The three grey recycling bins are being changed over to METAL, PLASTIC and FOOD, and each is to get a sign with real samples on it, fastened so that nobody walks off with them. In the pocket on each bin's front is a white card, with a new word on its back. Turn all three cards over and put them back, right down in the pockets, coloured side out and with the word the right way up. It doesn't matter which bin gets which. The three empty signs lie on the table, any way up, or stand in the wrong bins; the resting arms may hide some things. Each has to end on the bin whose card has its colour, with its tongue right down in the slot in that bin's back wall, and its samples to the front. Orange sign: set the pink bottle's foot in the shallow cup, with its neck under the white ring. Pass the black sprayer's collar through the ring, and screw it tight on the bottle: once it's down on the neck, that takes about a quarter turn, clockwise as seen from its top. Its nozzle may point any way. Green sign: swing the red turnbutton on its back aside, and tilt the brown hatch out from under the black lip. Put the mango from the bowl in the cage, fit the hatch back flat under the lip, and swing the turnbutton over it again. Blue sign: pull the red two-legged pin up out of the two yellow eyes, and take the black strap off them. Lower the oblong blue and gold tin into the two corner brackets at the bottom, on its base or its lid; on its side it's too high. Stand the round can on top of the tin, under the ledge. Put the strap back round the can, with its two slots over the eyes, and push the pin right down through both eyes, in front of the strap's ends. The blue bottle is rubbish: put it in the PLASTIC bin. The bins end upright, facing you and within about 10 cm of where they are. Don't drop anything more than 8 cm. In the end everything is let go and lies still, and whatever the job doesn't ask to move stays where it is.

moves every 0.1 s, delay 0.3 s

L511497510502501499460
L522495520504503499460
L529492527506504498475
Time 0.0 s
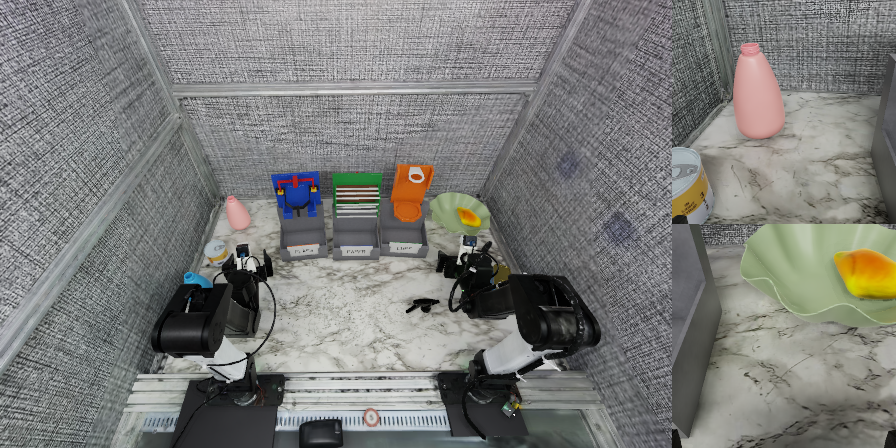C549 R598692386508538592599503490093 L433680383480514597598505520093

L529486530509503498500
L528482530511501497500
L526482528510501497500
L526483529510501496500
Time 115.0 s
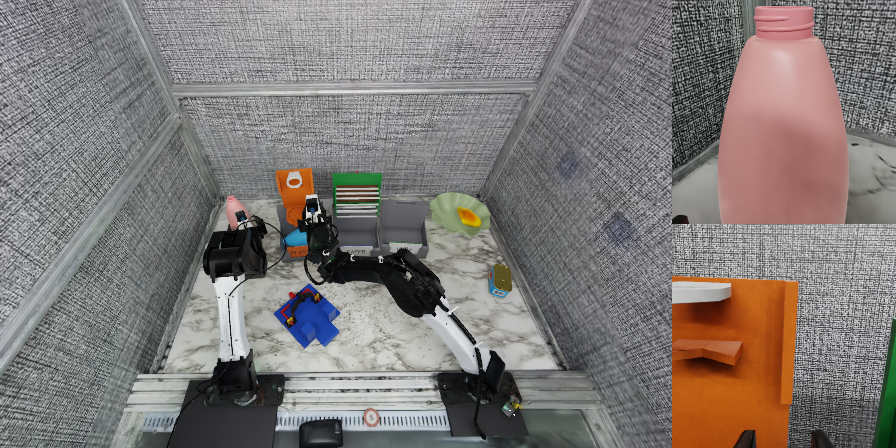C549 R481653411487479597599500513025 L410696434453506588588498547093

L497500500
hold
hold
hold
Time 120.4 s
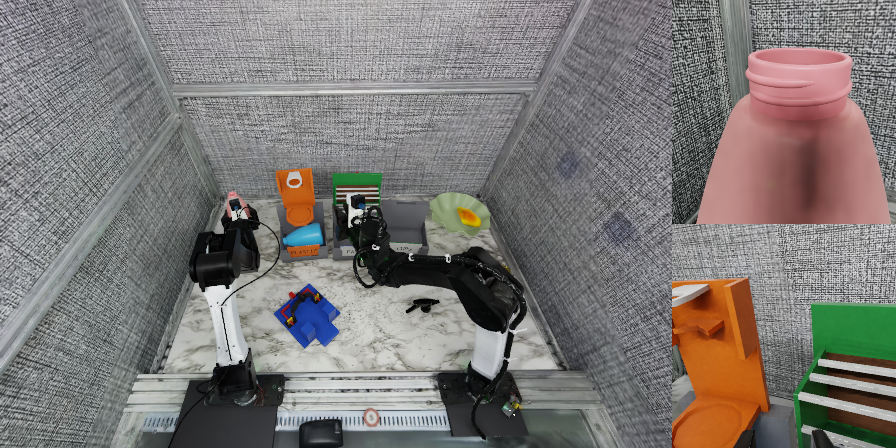C549 R506648396452498588586516548026 L415674429466497594594501534073

R521510475490483505500 L536451472511511503490
R513506480492487504500 L538455472509510502490
R504503485495491503500 L540459472508509502490
R498503489496494502500 L539463474507507501490
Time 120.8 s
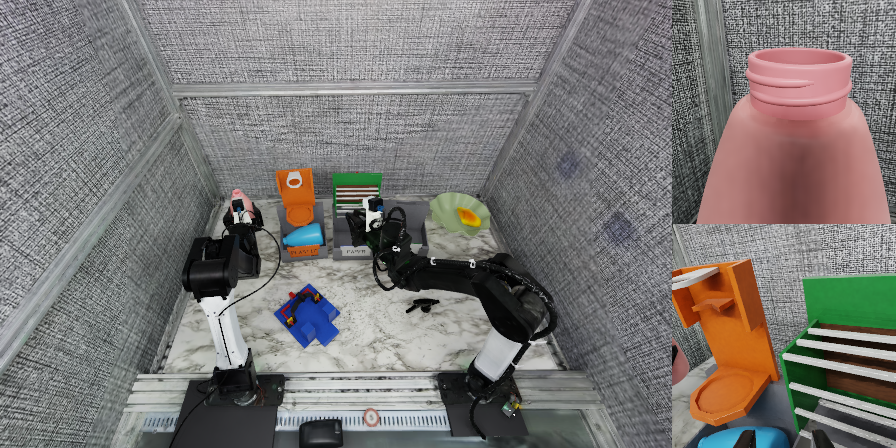C549 R515650391441502581579523557026 L424664422475490596597502525073

R500504491496496501500 L541469475505506500490
R501504492497497500500 L540475475502504499490
R502504493497498500500 L538481475500503499490
R502502494 L537484475499501498490
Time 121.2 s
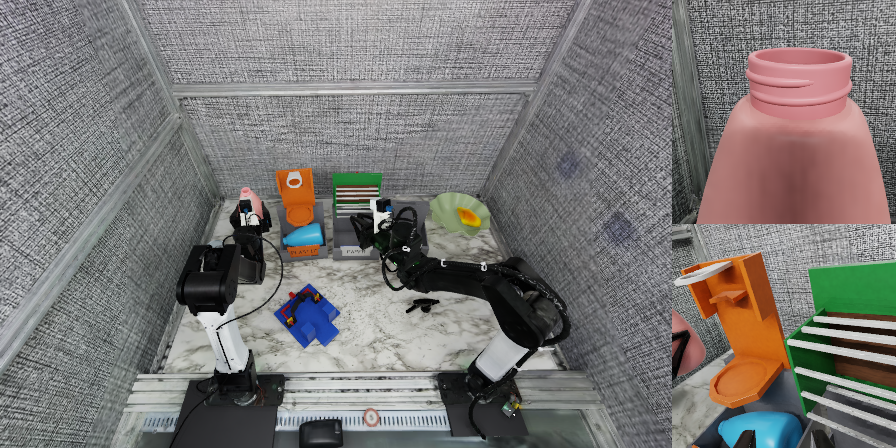C549 R514650389437503577575526561026 L436656416484486598599503517073

R502500496 L536488476498500498490
R502499498 L536491476497499497490
L535492476496499497490
L533492475496499497490
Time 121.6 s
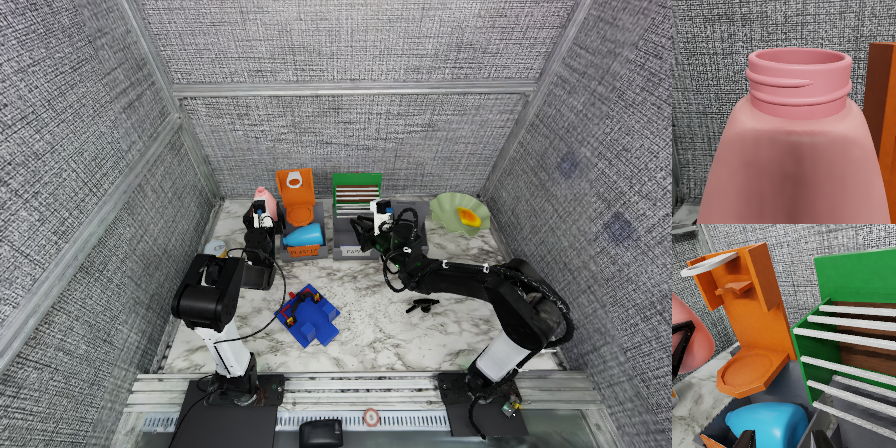C549 R515651388435504576574527561026 L450652410490487599599502511073

L525493479497498497490
L522495480497497497490
L520496481497497496490
L513495485498497496490
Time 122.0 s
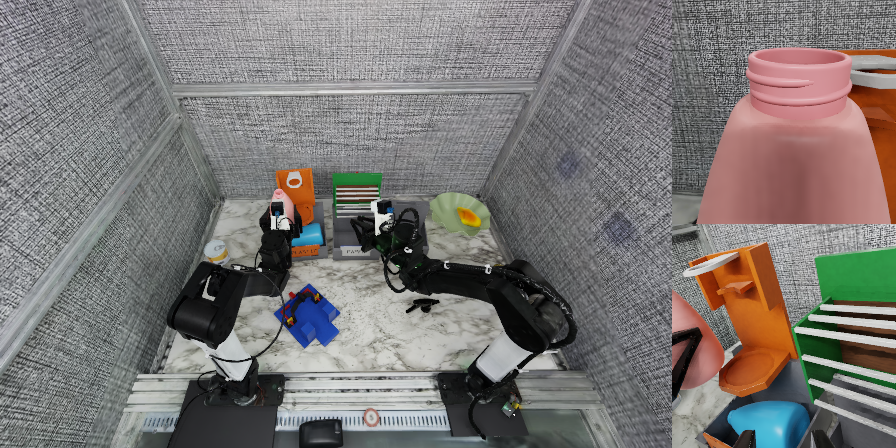C549 R515651387435505576574527561026 L465651404493492599600502507073

L512491486500498496490
L511489488500498495490
L509488490501498495490
L506488496503499495490
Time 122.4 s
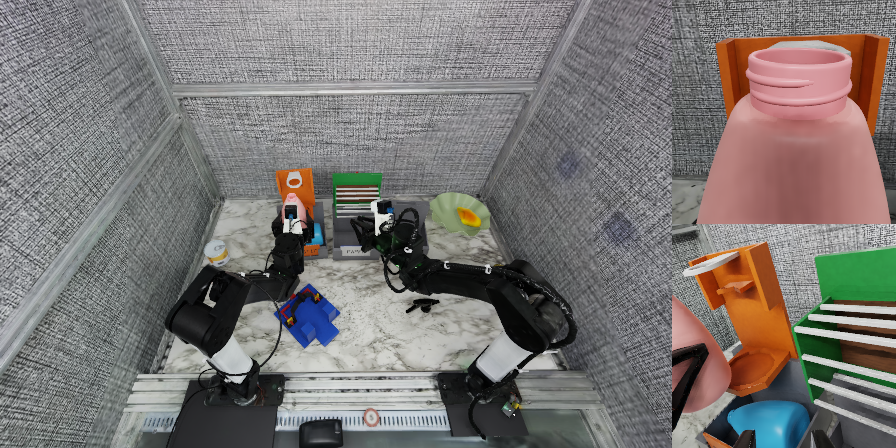C549 R515651387435505576574527561026 L472653401493497600600503507073

L499488502504498495490
L497490505504498495490
L498493506504498495490
L497494506504498495490
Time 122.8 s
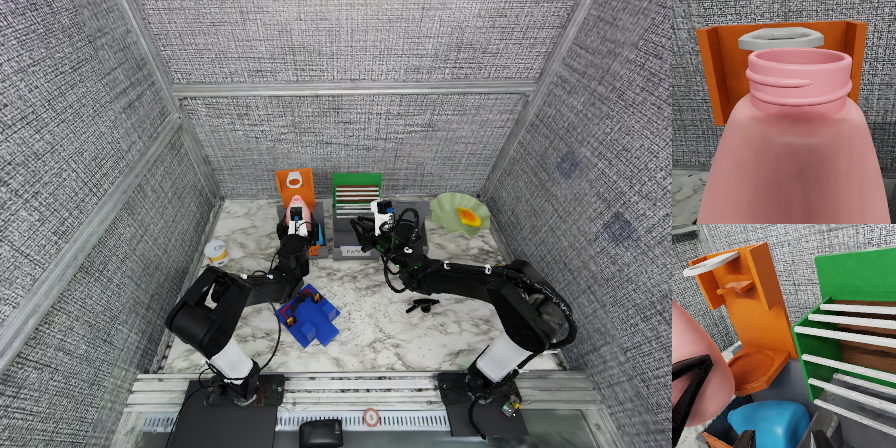C549 R515651387435505576574527561026 L475654401493499600600503507073

L496492506504499495490
L496490506505499495490
L497489506505499495490
L499489503505500495490
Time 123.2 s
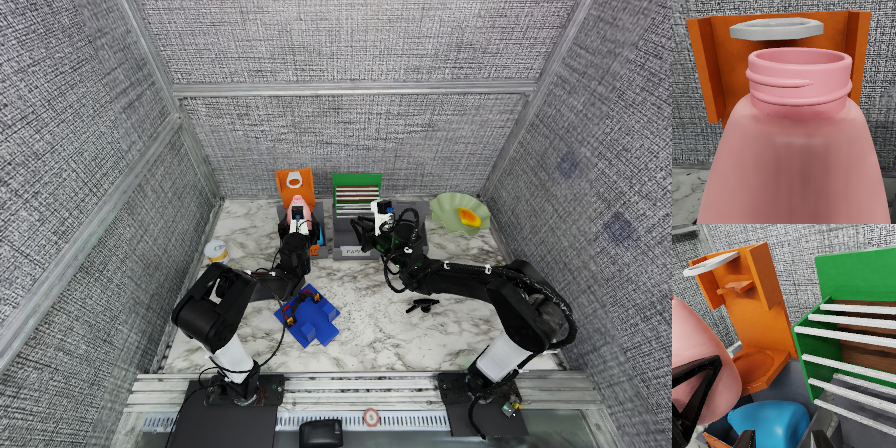C549 R515651387435505576574527561026 L474656403492500600600503508073

L500488501505500495490
L500488499505500495490
L500488499504500496490
L499488499504500496490
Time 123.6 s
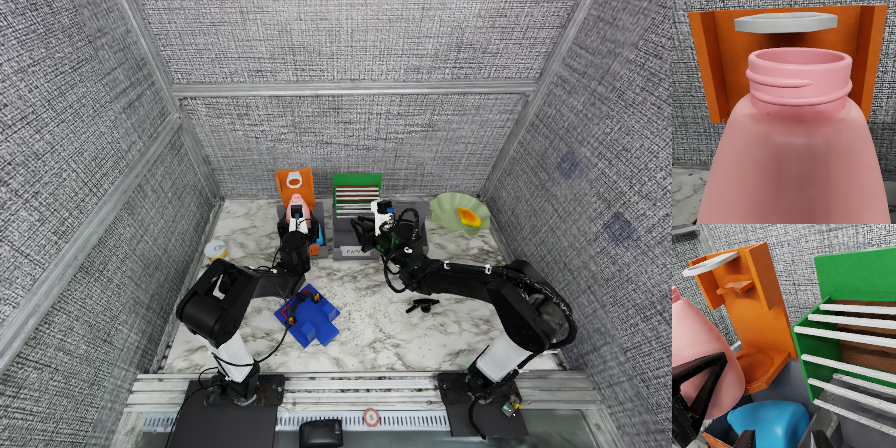C549 R515651387435505576574527561026 L474656405491499600600502509073

L499488499504500496490
L499488499504500496490
L499489499504500497490
L499491499503500498490
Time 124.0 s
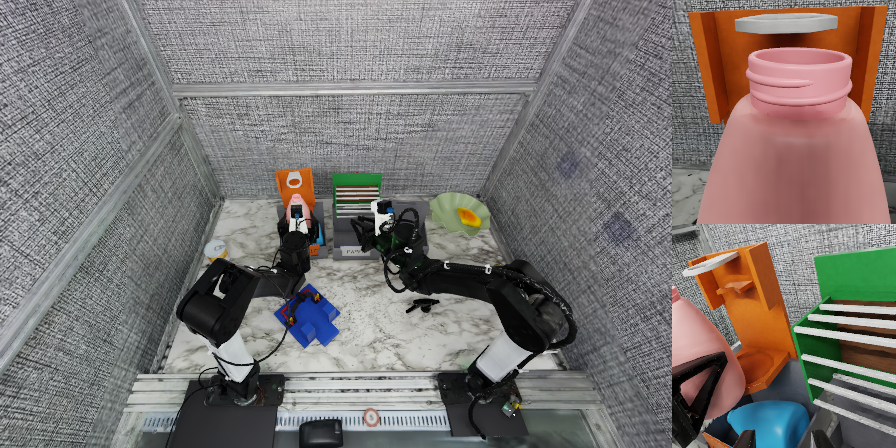C549 R515651387435505576574527561026 L474656405491499600600501509073

L499493499
L499495499
L500496499
L500497499
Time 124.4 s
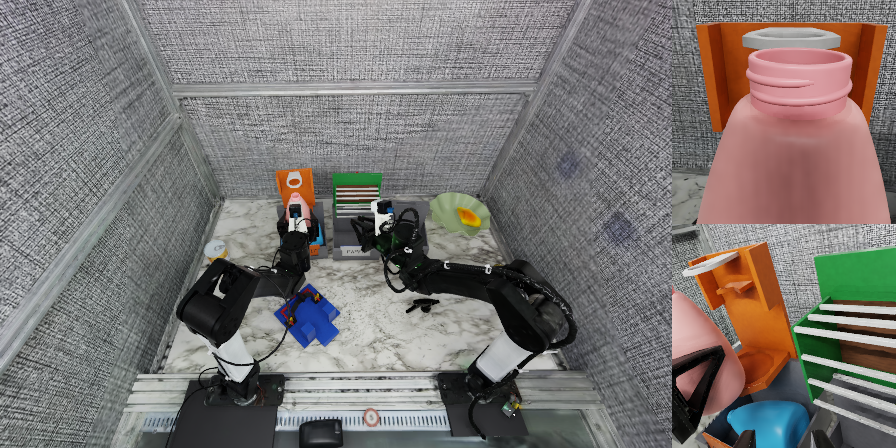C549 R515651387435505576574527561026 L473654405491497600600499509073

hold
hold
hold
hold
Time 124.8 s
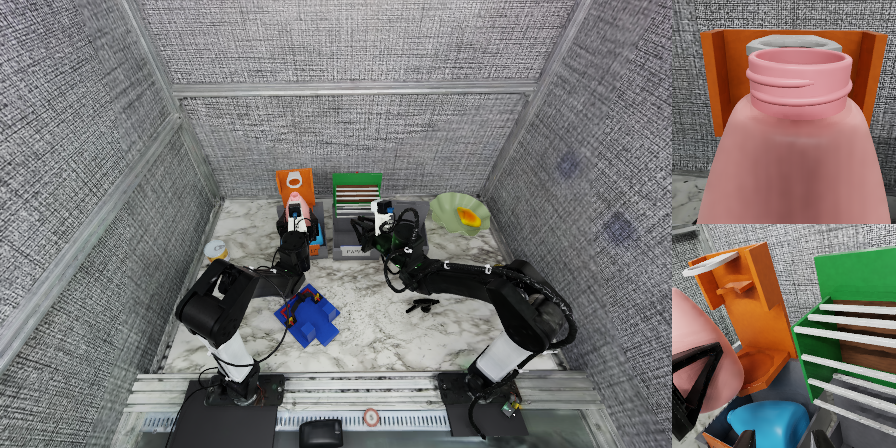C549 R515651387435505576574527561026 L473653404491496600600498509073

L500502503
L499504505
L500504505
L500507507
L501512508
L501514508497500501490
L501517509496501501490
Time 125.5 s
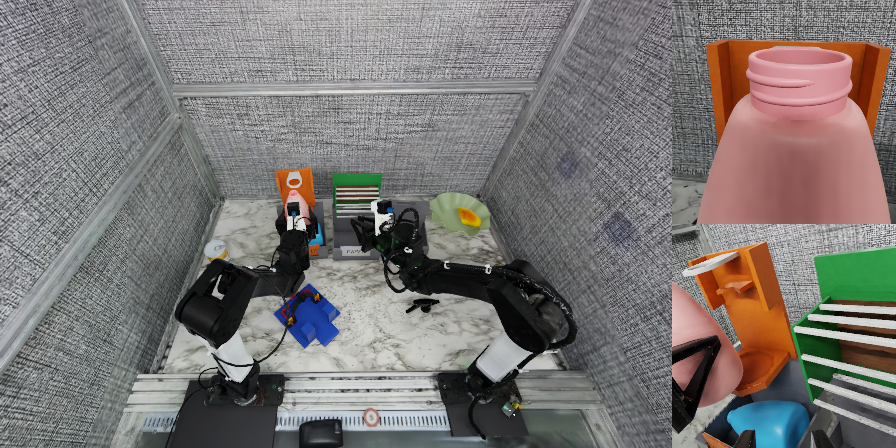C549 R515651387435505576574527561026 L473651405491494599600497509073

L501517510496501501490
L501517509496501501490
L502519509496501502490
L502520509496501502490
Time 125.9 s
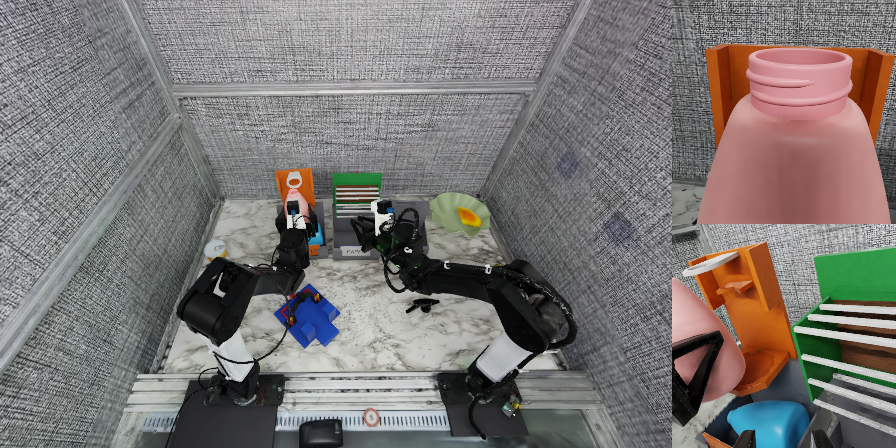C549 R515651387435505576574527561026 L472651407490493599599496509073

L502519509496501502490
L501516510496500501490
L501514510497500501490
L502513510497500501490
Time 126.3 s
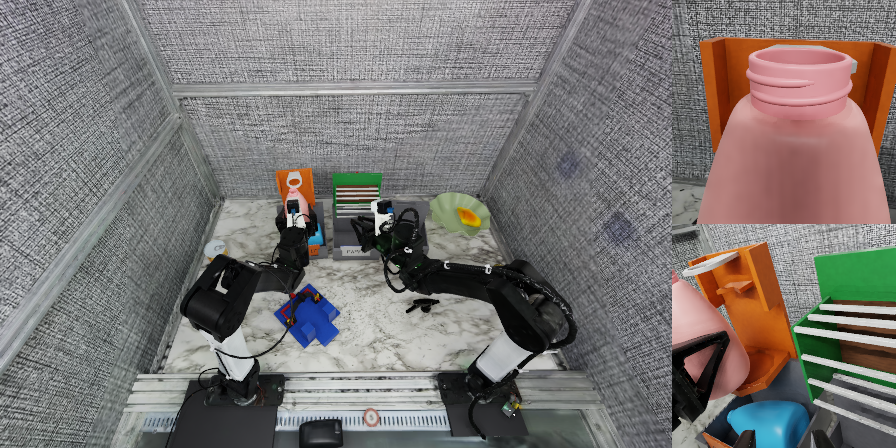C549 R515651387435505576574527561026 L472653409491494599600497509073

L501517510496501502490
L501517511496501502490
L501516510496501502490
L502516511496501502490
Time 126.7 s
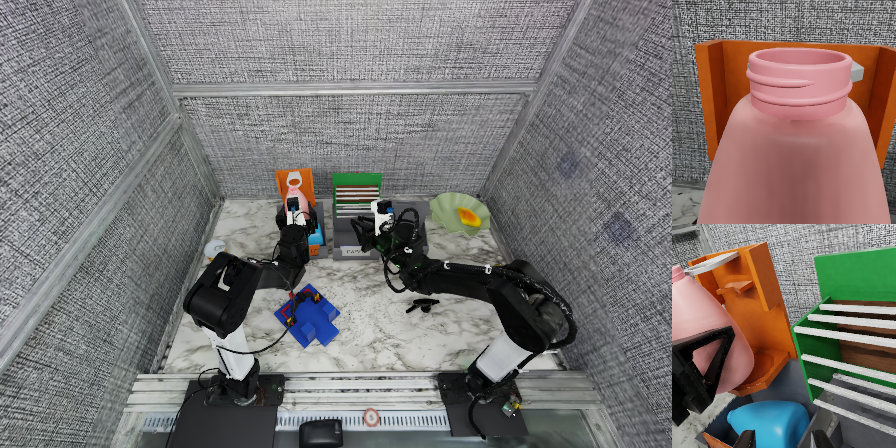C549 R515651387435505576574527561026 L472652411490493599599496509073

L502517511495501502490
L502518510495501502490
L501519511495501502490
L501520511495501502490
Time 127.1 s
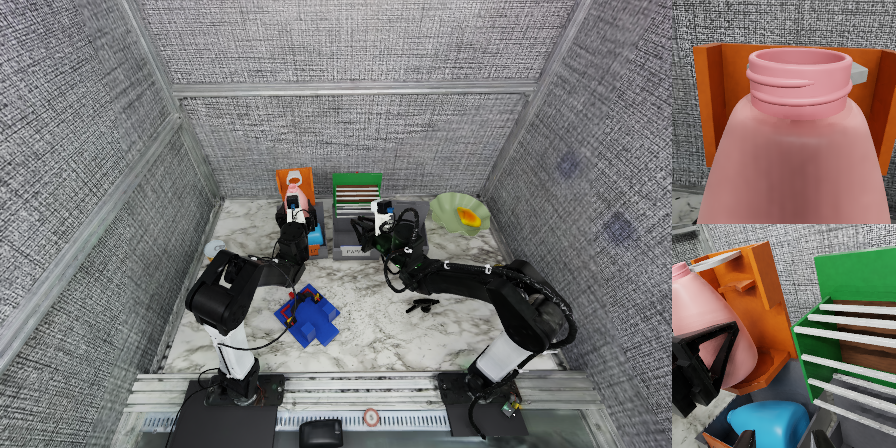C549 R515651387435505576574527561026 L472651413490492599599496509073

L501519511495500502490
L502520511494500502490
L502520512494501502490
L501521511494501502490
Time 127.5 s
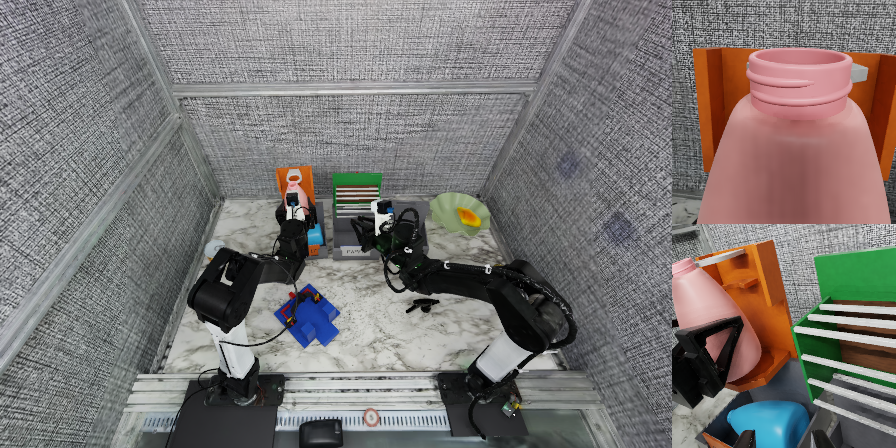C549 R515651387435505576574527561026 L471651415491492599599496509073

L500521511494501502490
L500521512494501502490
L500521513494500503490
L500522514494500503490
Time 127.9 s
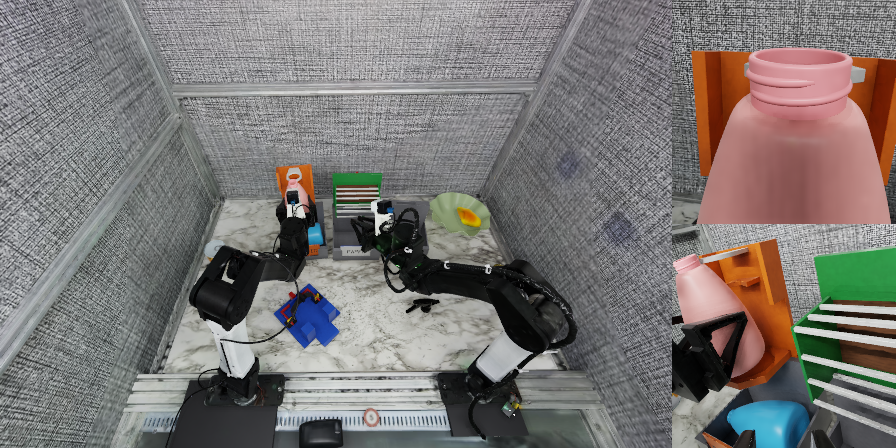C549 R515651387435505576574527561026 L471650416491491599599495509073

L500523512494500503490
L500525509493501503490
L500527507493501503490
L500529507493501503490
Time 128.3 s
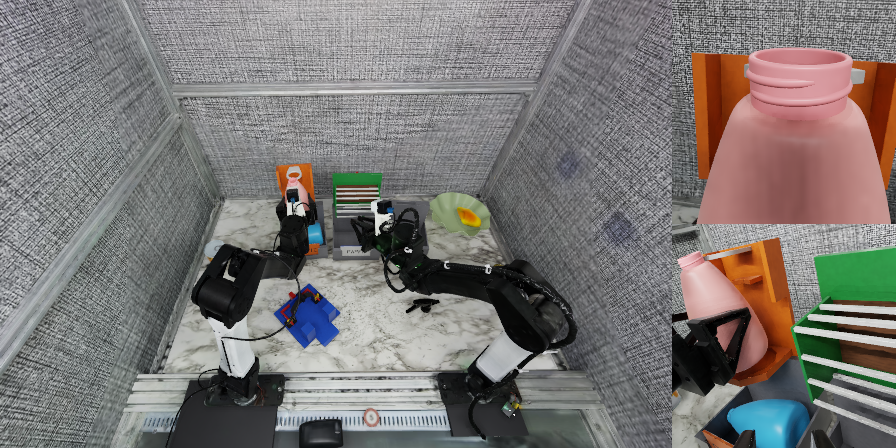C549 R515651387435505576574527561026 L471650418490491599599495509073

L500531507493500503490
L500532507493500503490
L500532506492500503490
L500532506491500504490
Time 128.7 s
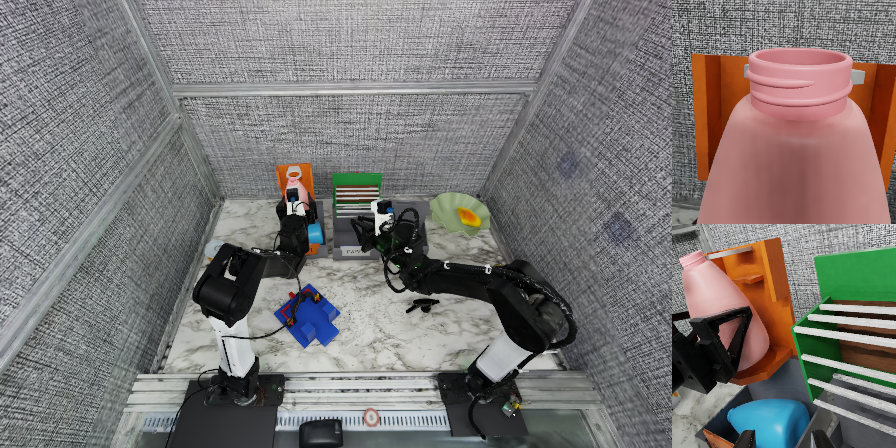C549 R515651387435505576574527561026 L471650418491490599599494509073

L500532506491500504490
L500532506491500504490
L500532506491500504490
L500530505491500504490
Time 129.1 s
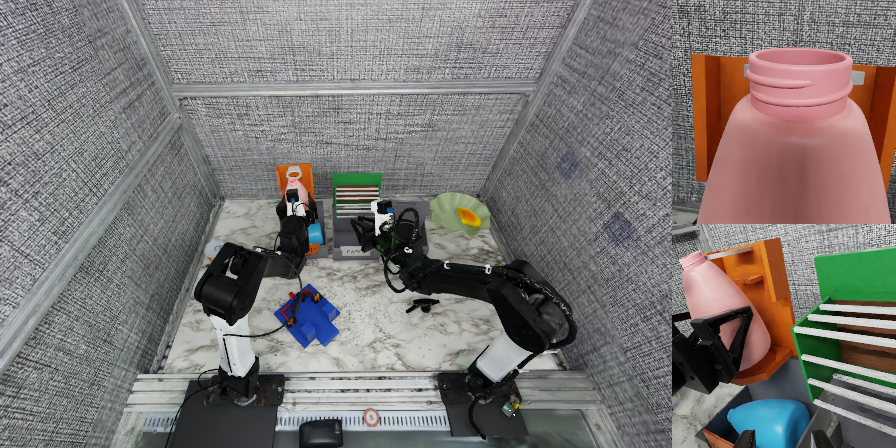C549 R515651387435505576574527561026 L471650419491489599599494509073

L500500500500500500490
L500500500
hold
hold
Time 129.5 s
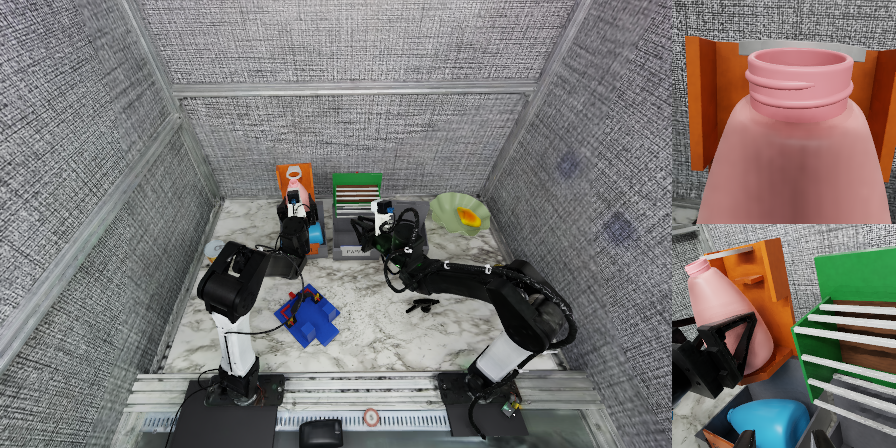C549 R515651387435505576574527561026 L472652419491490599599494509073

L500503502498500501490
L500506503496500501490
L501508504494500502490
L501510505492500502490
L501513505490500503490
L502516505489500503490
L500517501490500504490
L499518498491500504490
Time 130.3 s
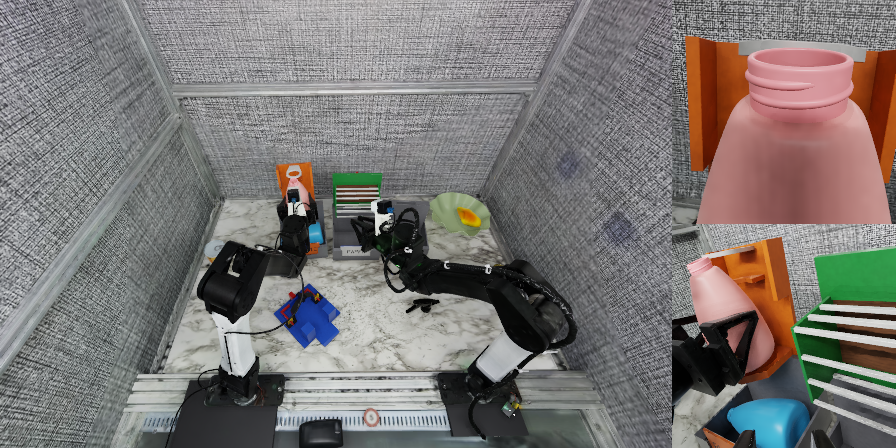C549 R515651387435505576574527561026 L472652420490491599599494509073

L499519497492500503490
L499520497492500503490
L499522497492500504490
L499524497492500504490
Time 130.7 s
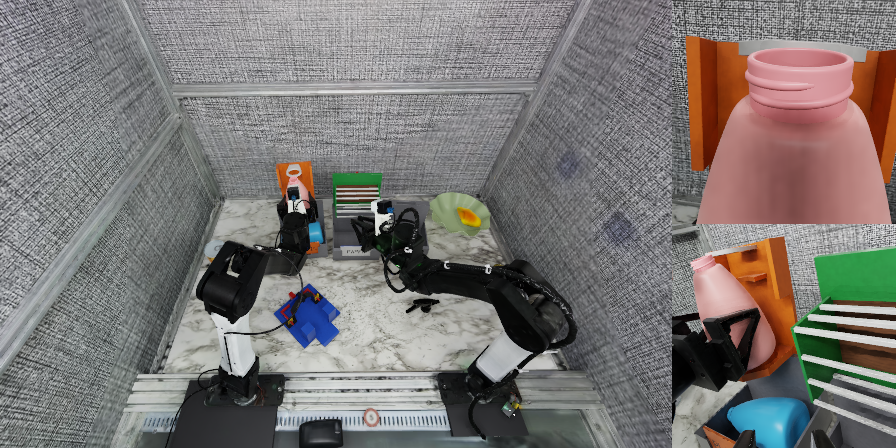C549 R515651387435505576574527561026 L472652421490492599599494510073

L499525497492501504490
L499527497492500503490
L499527498491500503490
L499526498491500504490
L499526498491500504490
L499526498491500504490
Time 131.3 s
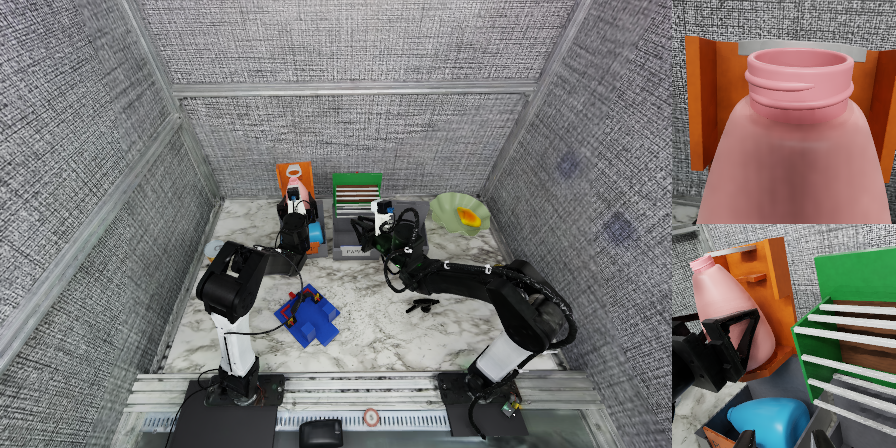C549 R515651387435505576574527561026 L472652421490492599599494509073

L499526498491500504490
L499526498491500504490
L499526498491500504490
L499526498491500504490
L499524500491500504490
L500523501491500504490
L500521502492500504490
L501519503492500504490
L501517504492500504490
L502515506492500504490
L501516503492500504490
L501517500492500504490
L500517497493500503490
L499518495493500503490
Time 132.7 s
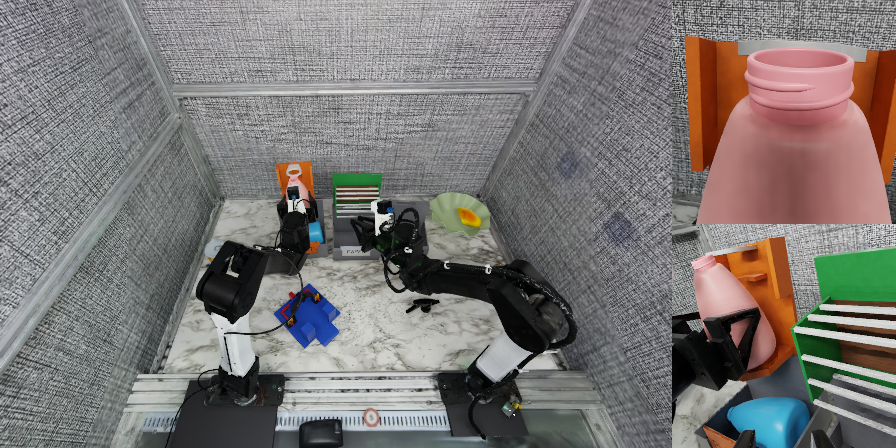C549 R515651387435505576574527561026 L471652422490493599599494510073

L500519495493500503490
L499520496493500504490
L499522496493500504490
L500523496493500504490
L499525496493500503490
L499526497492500503490
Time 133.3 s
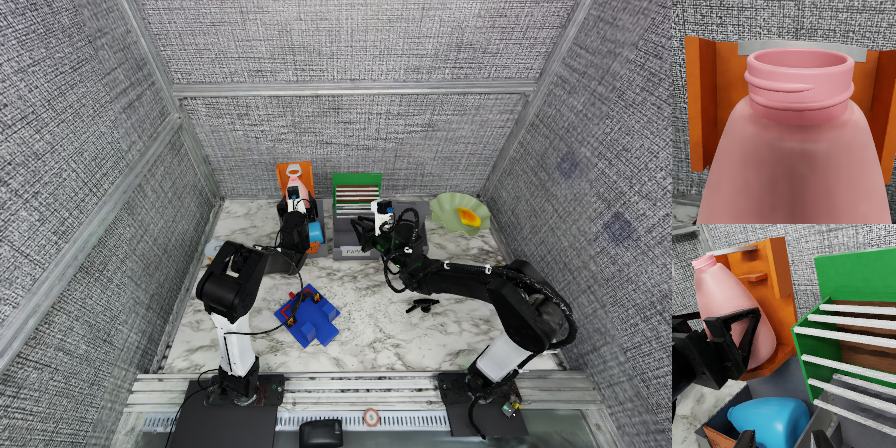C549 R515651387435505576574527561026 L472652421490493599599494509073

L499526497492499504490
L499526498492499504490
L499526498492499504490
L499526498492499504490
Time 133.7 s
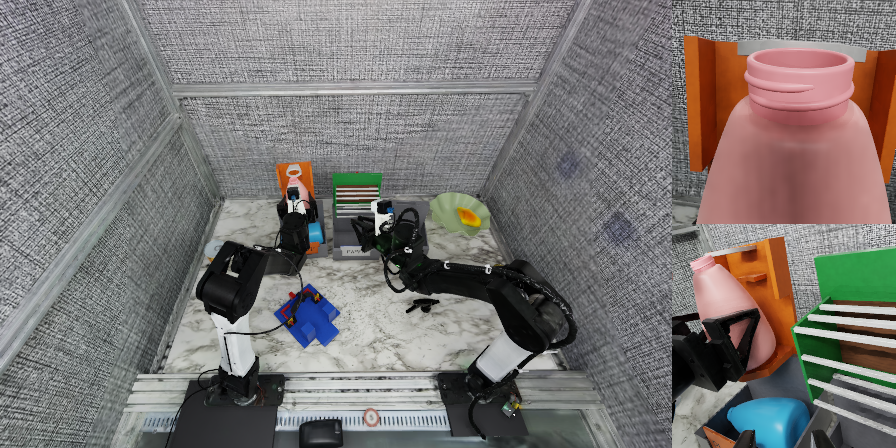C549 R515651387435505576574527561026 L472652421491492599599494509073

L499526498492499504490
L499526498492499504490
L499526498492499504490
L499526498492499504490
L500523496492499504490
L500520494491499503490
L500517493491499503490
L501515492490500504490
L501513490490500504490
L502510490491500503490
L502509489493500503490
L502508489494500502490
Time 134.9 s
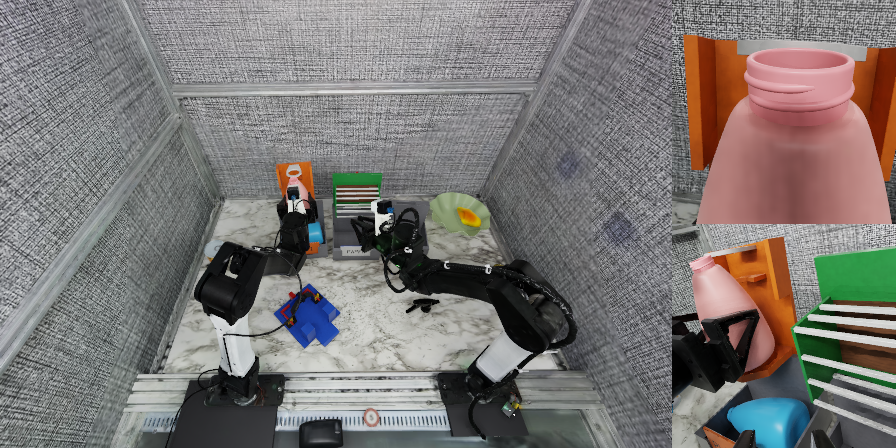C549 R515651387435505576574527561026 L471652420491495599599495509073

L502507488495500502490
L502507487495500502490
L502507487496500502490
L502507487497499501490
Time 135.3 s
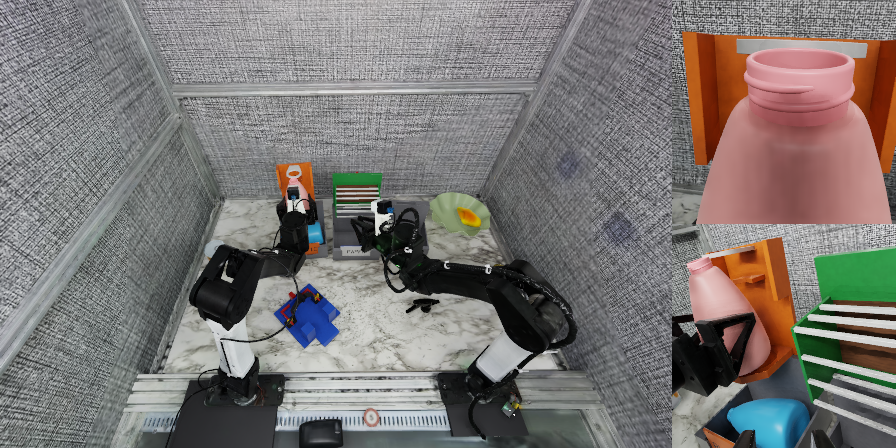C549 R515651387435505576574527561026 L472652419491498600600496509073

L502506487497499501490
L501506487497500501490
L501505487
L502505487
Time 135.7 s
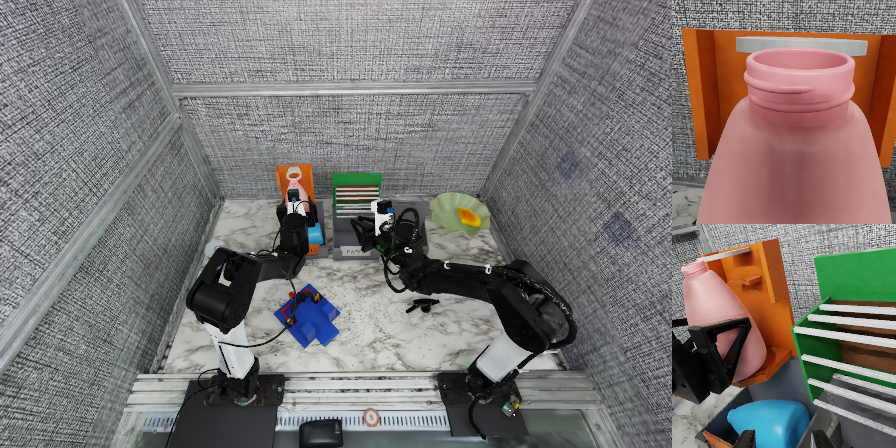C549 R515651387435505576574527561026 L472653416490499600599497510073

L502502486
L501496485
L502494484
L504494483
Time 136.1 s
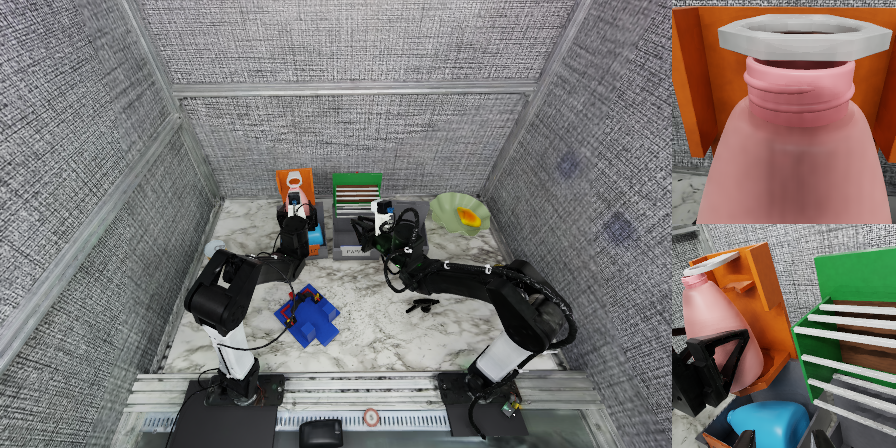C549 R515651387435505576574527561026 L471656414490503599600499510073

L504494483
L503494483
L503495483
L502495483
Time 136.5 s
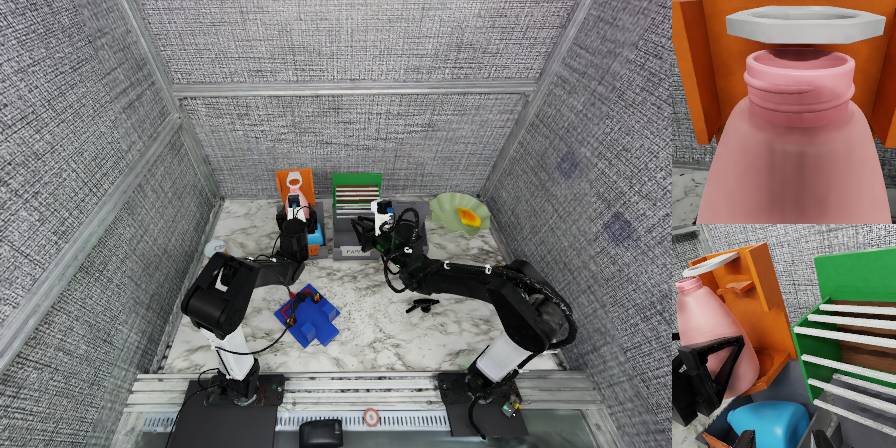C549 R515651387435505576574527561026 L472656412491504600600499509073

L502495486
L501495489
L501495491
L501495491
